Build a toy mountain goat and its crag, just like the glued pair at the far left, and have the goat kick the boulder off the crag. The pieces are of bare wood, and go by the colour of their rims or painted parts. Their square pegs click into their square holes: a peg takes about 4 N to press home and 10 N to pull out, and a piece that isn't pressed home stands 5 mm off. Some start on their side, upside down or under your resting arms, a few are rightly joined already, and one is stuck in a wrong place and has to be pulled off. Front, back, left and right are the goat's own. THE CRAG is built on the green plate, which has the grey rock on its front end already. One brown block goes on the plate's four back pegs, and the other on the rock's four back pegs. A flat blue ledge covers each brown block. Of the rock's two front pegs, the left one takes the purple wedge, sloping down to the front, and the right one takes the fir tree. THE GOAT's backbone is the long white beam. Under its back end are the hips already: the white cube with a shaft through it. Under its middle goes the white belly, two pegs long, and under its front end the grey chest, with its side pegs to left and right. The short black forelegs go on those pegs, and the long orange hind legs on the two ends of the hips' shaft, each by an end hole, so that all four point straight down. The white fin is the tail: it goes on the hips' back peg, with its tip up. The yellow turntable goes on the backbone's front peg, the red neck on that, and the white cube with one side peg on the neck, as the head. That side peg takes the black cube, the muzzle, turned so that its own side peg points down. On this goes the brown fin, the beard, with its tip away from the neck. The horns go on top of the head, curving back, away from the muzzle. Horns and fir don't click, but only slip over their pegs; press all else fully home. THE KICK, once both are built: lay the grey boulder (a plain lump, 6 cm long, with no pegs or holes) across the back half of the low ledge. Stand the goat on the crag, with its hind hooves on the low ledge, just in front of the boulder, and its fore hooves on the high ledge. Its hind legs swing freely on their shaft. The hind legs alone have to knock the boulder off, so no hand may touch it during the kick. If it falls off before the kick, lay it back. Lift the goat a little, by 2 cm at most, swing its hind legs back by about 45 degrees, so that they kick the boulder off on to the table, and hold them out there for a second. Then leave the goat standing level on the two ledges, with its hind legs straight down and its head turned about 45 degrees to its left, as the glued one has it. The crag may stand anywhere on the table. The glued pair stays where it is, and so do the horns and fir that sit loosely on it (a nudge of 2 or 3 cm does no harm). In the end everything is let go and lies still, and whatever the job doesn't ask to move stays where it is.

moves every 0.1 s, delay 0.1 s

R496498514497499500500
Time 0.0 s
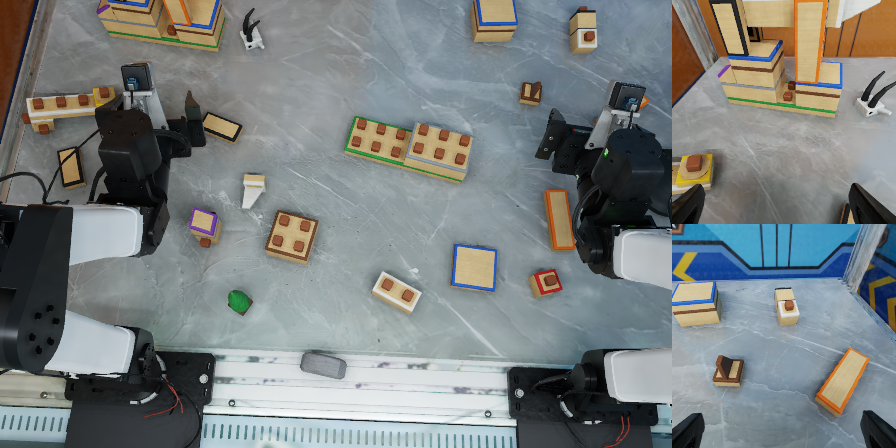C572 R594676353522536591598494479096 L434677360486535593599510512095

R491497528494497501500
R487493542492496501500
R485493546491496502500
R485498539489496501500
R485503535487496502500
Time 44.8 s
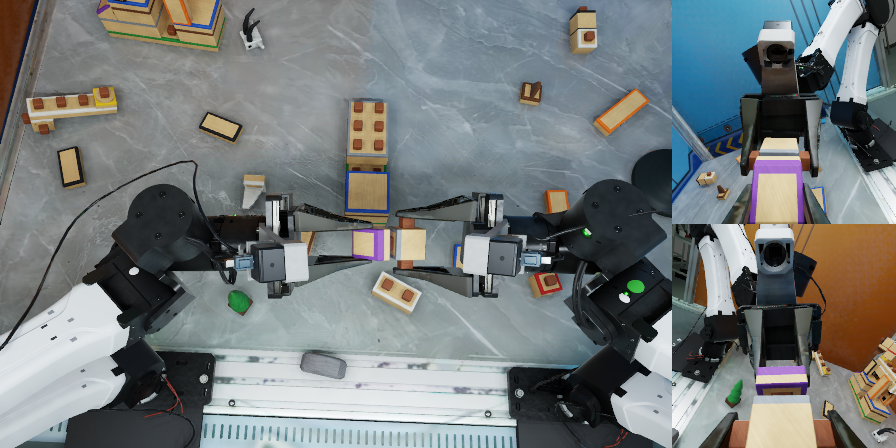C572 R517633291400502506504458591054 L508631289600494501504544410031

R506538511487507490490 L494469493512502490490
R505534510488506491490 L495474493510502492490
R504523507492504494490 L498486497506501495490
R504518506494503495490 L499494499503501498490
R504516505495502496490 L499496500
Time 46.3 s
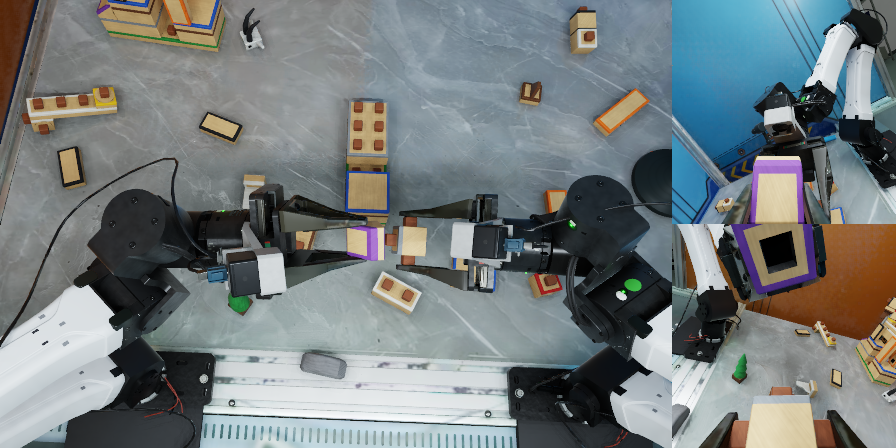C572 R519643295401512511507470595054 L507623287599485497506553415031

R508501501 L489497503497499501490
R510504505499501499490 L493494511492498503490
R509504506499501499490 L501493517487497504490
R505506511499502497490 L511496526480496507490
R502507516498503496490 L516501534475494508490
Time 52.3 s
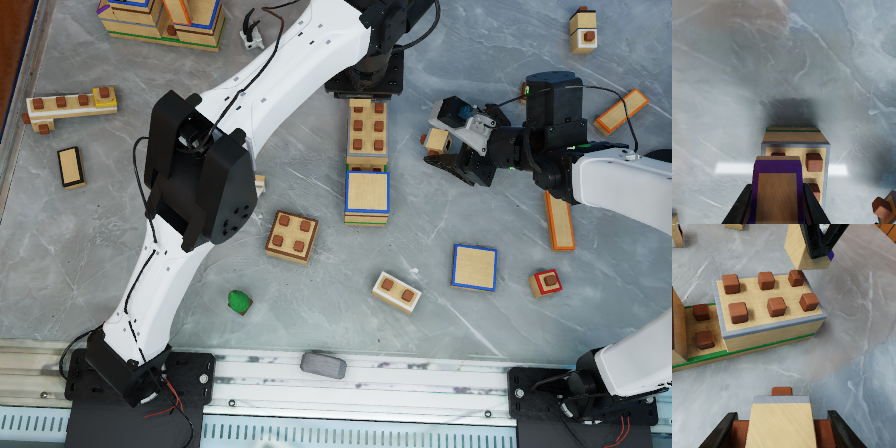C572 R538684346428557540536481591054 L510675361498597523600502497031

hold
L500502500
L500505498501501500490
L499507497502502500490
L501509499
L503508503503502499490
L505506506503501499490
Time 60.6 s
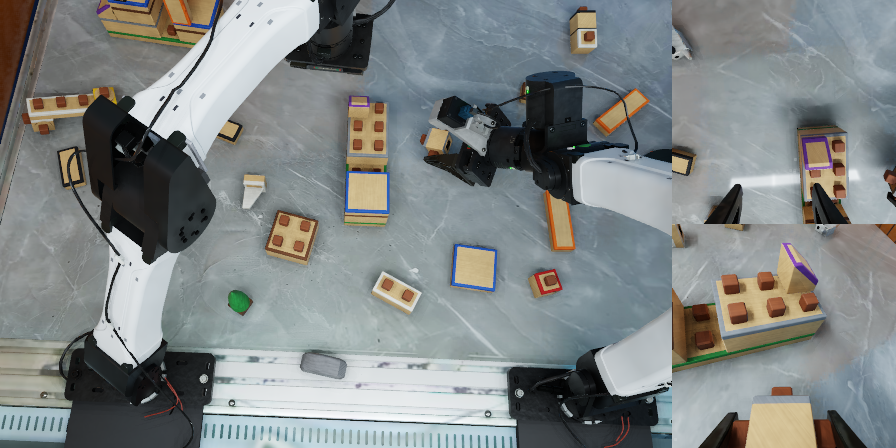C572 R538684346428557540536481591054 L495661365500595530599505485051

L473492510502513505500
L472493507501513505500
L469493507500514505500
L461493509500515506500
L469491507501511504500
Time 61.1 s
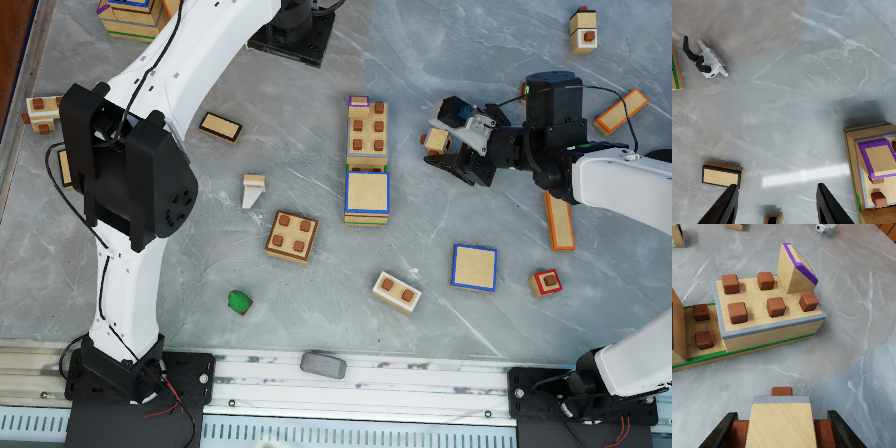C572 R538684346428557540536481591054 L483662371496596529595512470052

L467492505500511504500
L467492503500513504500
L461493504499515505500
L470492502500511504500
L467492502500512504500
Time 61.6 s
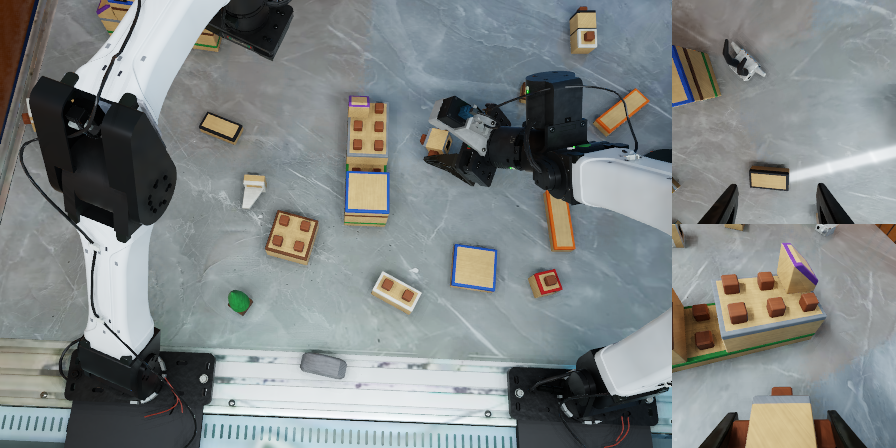C572 R538684346428557540536481591054 L468664375493596526590517459052

L466493499499513504500
L460494499498515505500
L469492499500511503500
L467492498500512503500
L467493495499514504500
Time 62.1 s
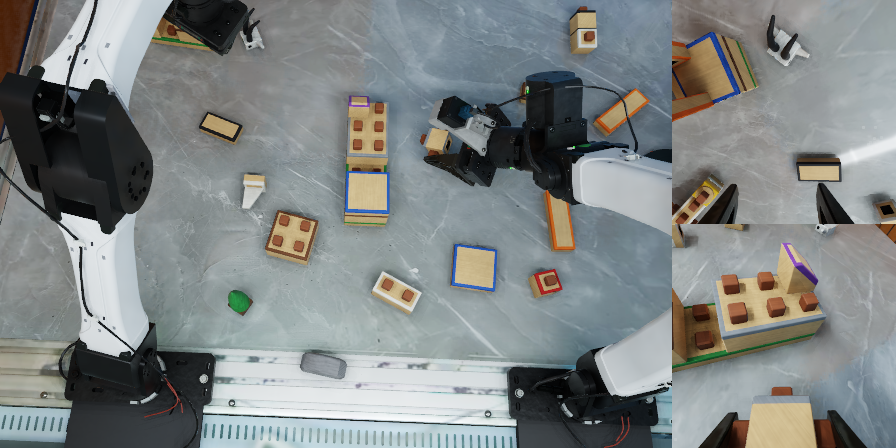C572 R538684346428557540536481591054 L453665376490597523583521448052

L462493496498516504500
L472491498500512502500
L469492496499512502500
L469493493498514502500
L463494491497516503500
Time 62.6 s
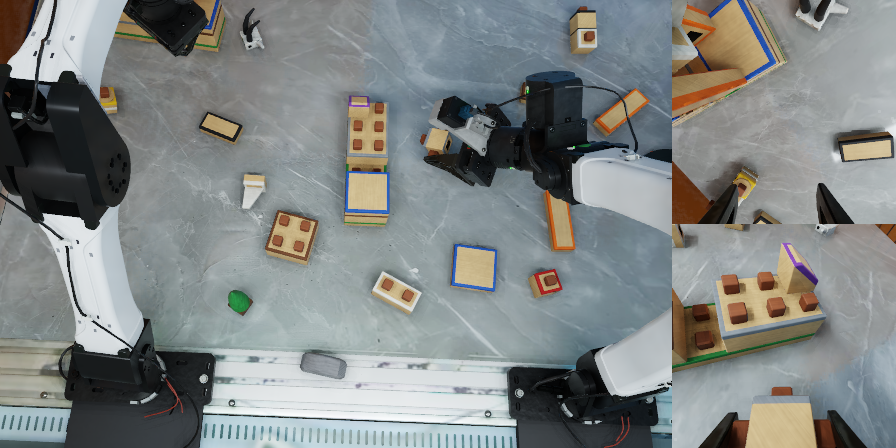C572 R538684346428557540536481591054 L440666377489597522573523436052

L472494491498512502500
L470495488498513502500
L470495486497515502500
L464495486497516502500
L473492490499512501500
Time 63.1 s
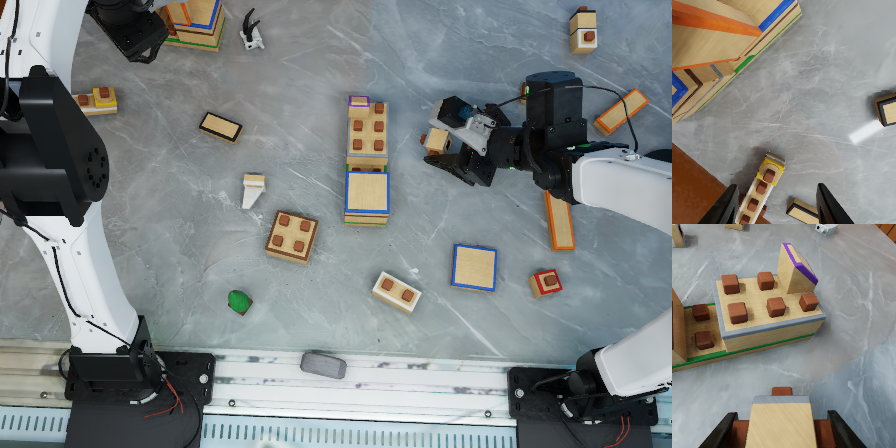C572 R538684346428557540536481591054 L426667375488598518562522424052

L471493487498513501500
L472494485498515501500
L467495482497517501500
L476494485498512500500
L474494485498513500500
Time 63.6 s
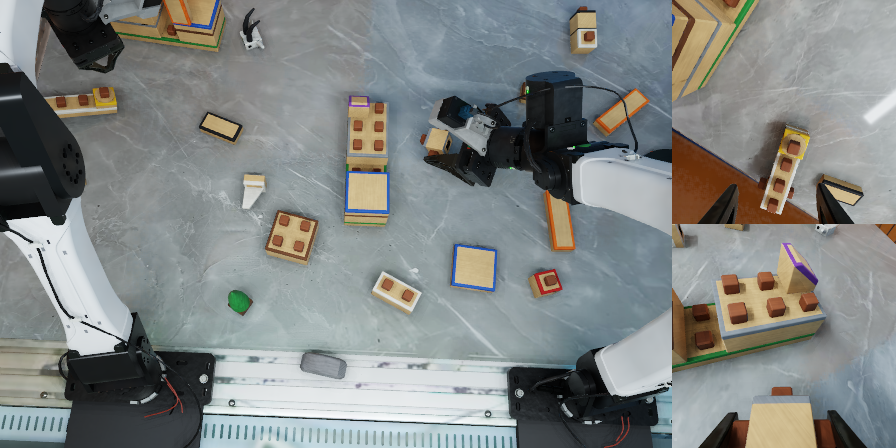C572 R538684346428557540536481591054 L411669371487598514550519416052

L474496483497515500500
L470499481496516499500
L478499483497512499500
L485507484494510497500
L494515486492509496500
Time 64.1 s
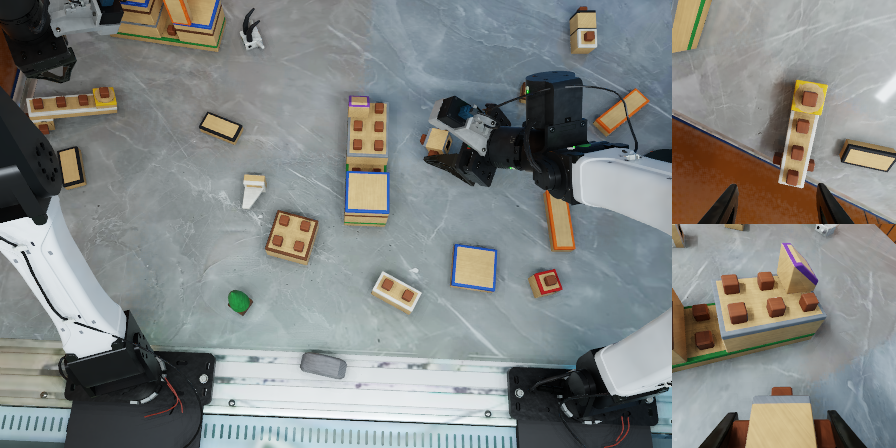C572 R538684346428557540536481591054 L398669367486598513539517410052

L498519488490508495500
L498522489490507494500
L498517491492504495500
L500512492495502495500
L502509495497501496500
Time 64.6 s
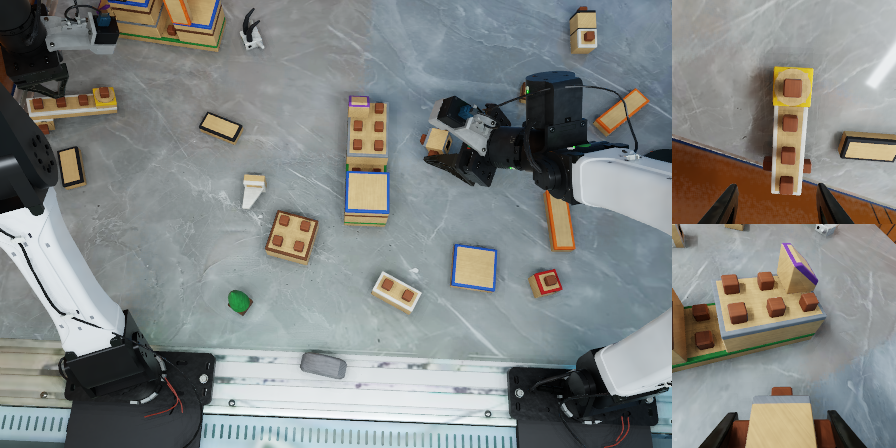C572 R538684346428557540536481591054 L396675365489599504532507406052

L503510496497501496500
L503513496497500496500
L503514496497500496500
L503514496497500496500
L503514496497500496500
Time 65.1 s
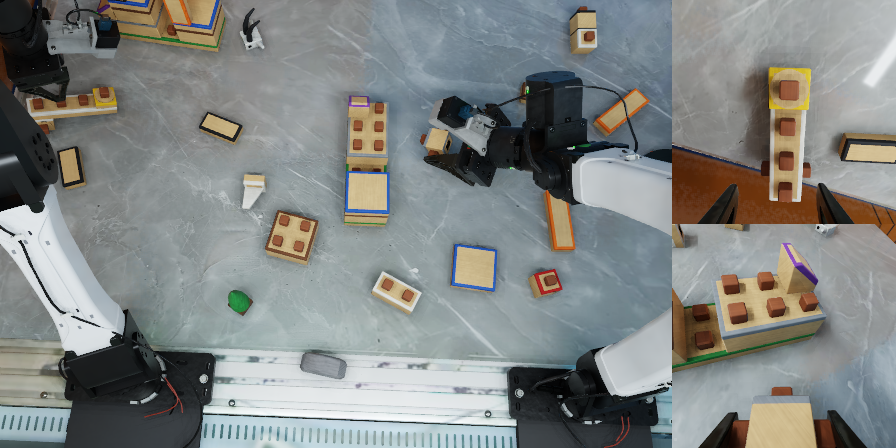C572 R538684346428557540536481591054 L396677365490599503531506405052

L503514496497499496500
L503512495497499496500
L503509495498499496500
L503508495498499497500
L503508495498499497500
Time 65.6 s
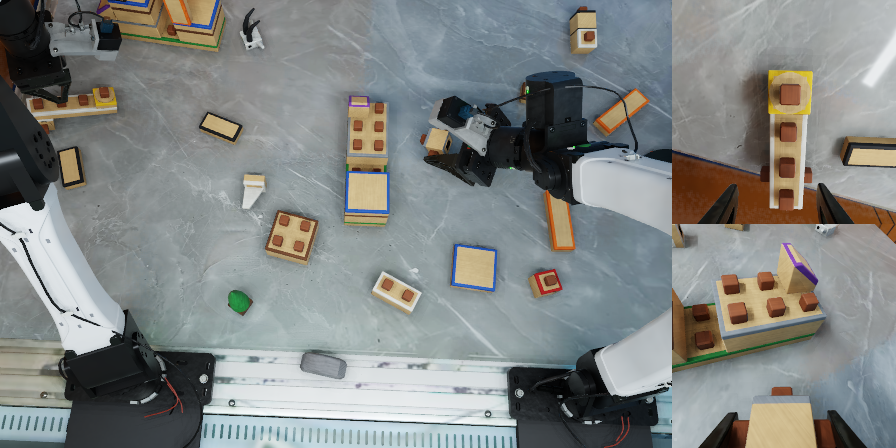C572 R538684346428557540536481591054 L396679365490600502531505405052

L503508495498499497500
L503506496498499497500
L502503498
L501502498
L501501498
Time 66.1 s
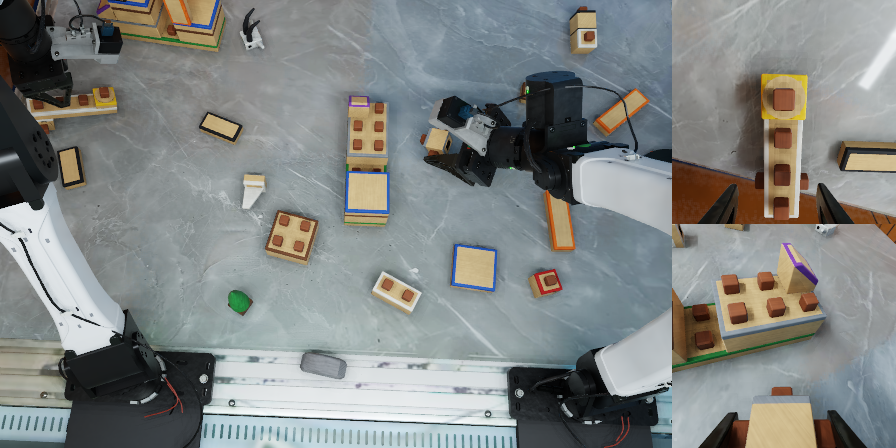C572 R538684346428557540536481591054 L397680364493600501532503405052

hold
hold
hold
hold
hold
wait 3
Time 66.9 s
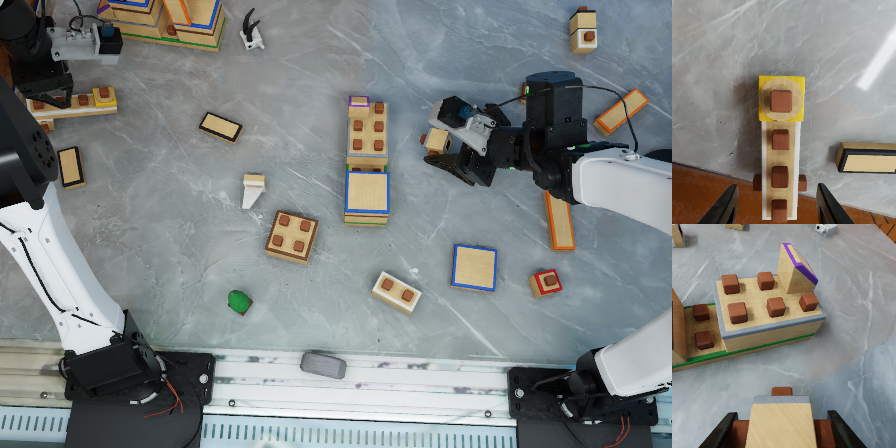C572 R538684346428557540536481591054 L397680364493600500532502405052

hold
L500504500
L500509501
L500512501500501500500
L500513504
L499512506
L498512506
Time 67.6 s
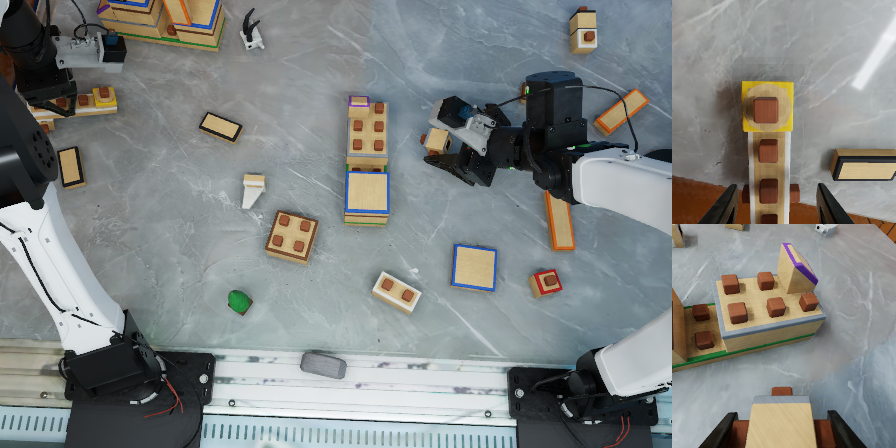C572 R538684346428557540536481591054 L398685362494600497532499405052

L498511507503501501500
L497511507
L497508507
L497508507
L497509506
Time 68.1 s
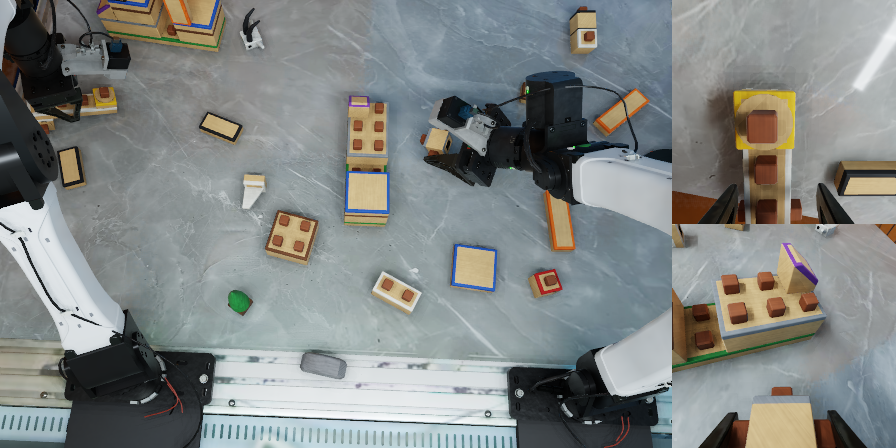C572 R538684346428557540536481591054 L397688362494600498532500405052

L498511506
L497511506
L497508506
L498505506
L498502506
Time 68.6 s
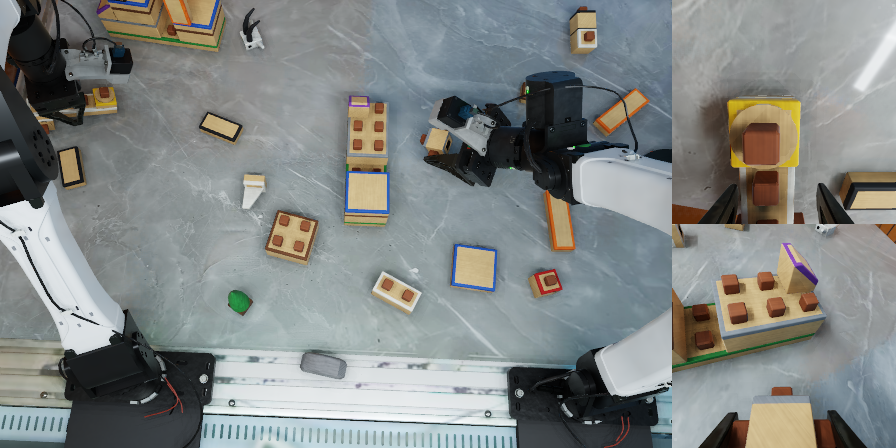C572 R538684346428557540536481591054 L397691362494600498532500405052

L498502505
L498502505
L499502505
L499501504
L499501502
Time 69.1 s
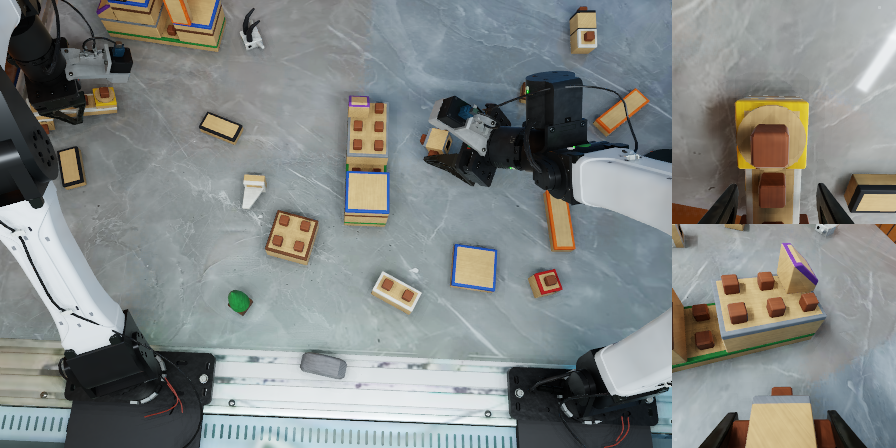C572 R538684346428557540536481591054 L397691363494600499532501405052

hold
hold
hold
L500500500499500500460
L500500500499500500460
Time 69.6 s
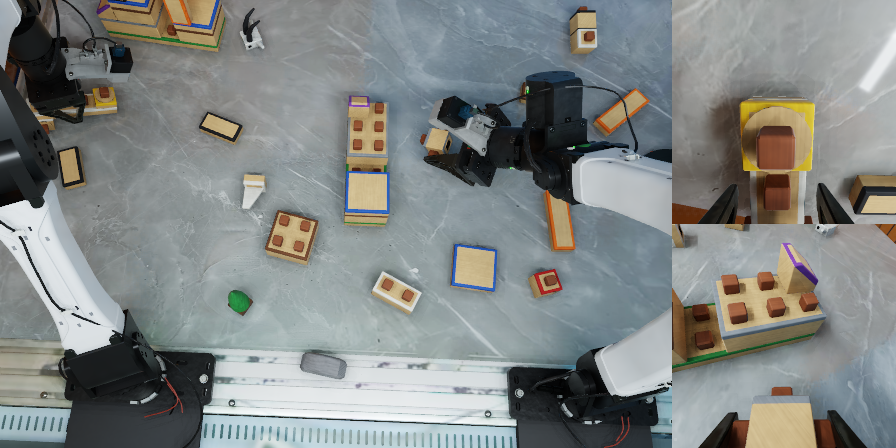C572 R538684346428557540536481591054 L397691363493600500531502405033

L500500500500500500467
L500499500500500500469
L500499500500500500469
L500500500500500500469
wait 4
R500490500 L500491500
R500480500 L500483500
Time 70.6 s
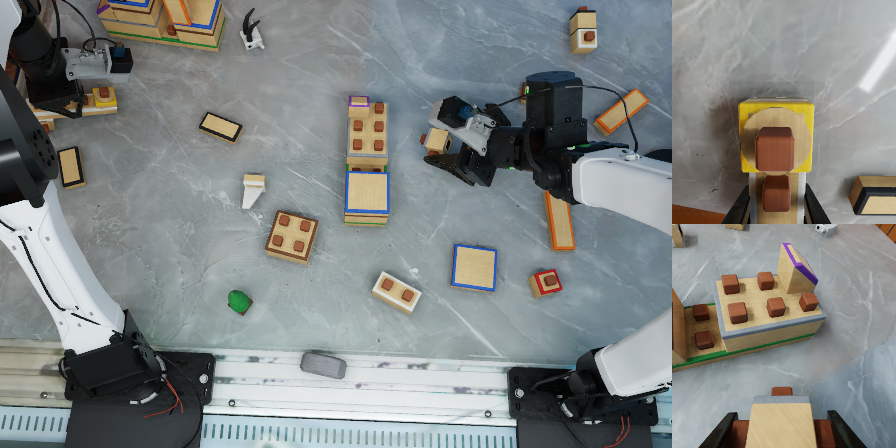C572 R538684346428557540536481591054 L397691363493600500531502405031

R499466500 L500467499
R497453500 L500453499500500500490
R490451494497500500490 L510440501501502500490
R485457485492501499490 L521434502502503499490
R482476479487502498490 L533446501502505499490
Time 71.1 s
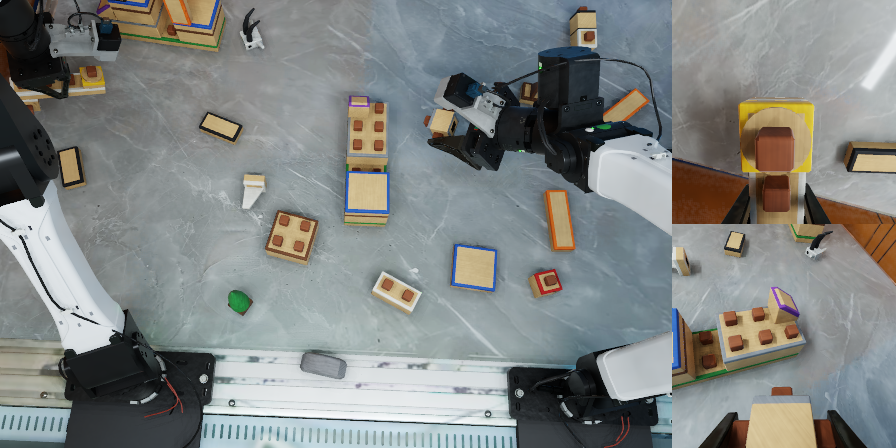C572 R536669347428556541536480591054 L396675366492600503530506405031

R482491475484503497490 L543459501503506498490
R484500476484505496490 L548469501504506498490
R491501484488505496490 L533471500505503499490
R491498485490505496490 L531465501508502499490
R490495486491506496490 L534463502510502499490
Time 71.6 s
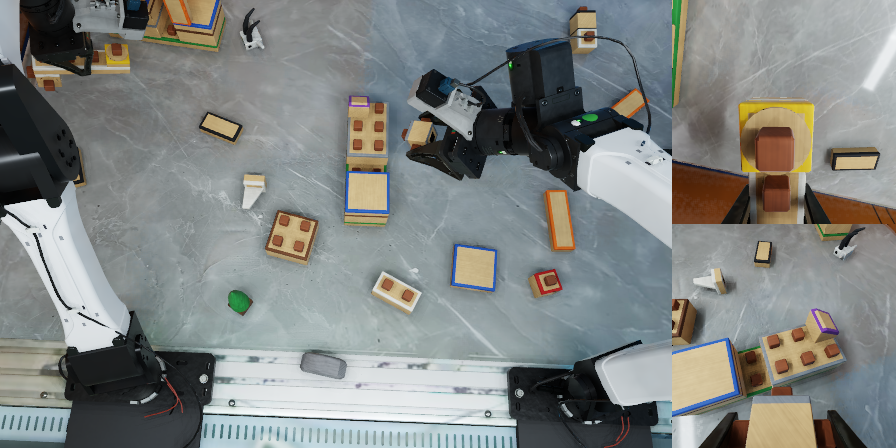C572 R528668339429564530536495593054 L411668368495600505521506402031

R486494483491506496490 L539461503512503499490
R489493487494504497490 L532466502511502499490
R490494486493505497490 L534466503511503498490
R490495485493506496490 L534467504512502498490
R487496481492506496490 L539465504513503498490
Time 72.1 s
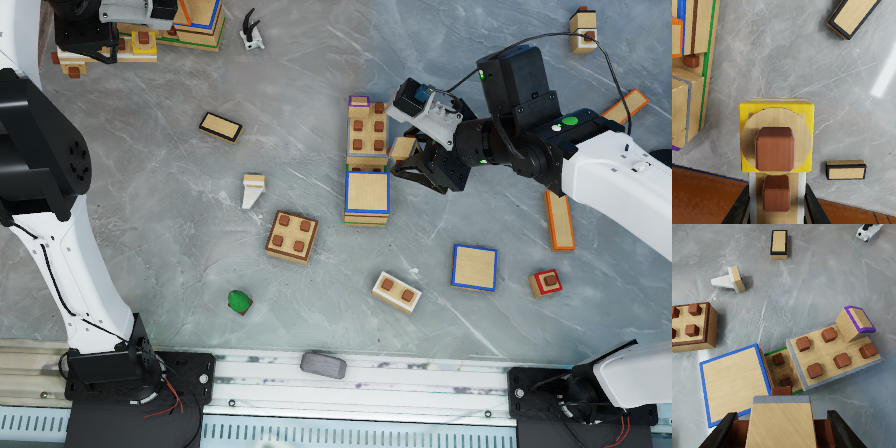C572 R523669333433570525539504592054 L423661368497599511516512402031

R490494485494505497490 L531468503512502499490
R491493486494506497490 L534465502513503498490
R491493485494507496490 L534465500513503497490
R489493480493507495490 L539464499513503496490
R491493484495505496490 L530468500512502497490
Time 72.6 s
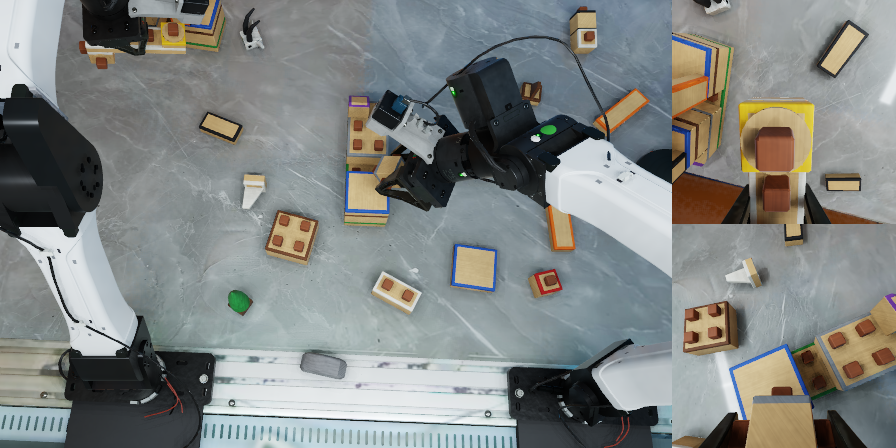C572 R517670325437575519542512590054 L436654368500598518511518402031

R493493484495506495490 L534467498512503496490
R494494482495507494490 L535467496512503495490
R492495478494507493490 L539464494513504494490
R494494482496506495490 L531467496513503495490
R496493483496507495490 L533466494513503494490
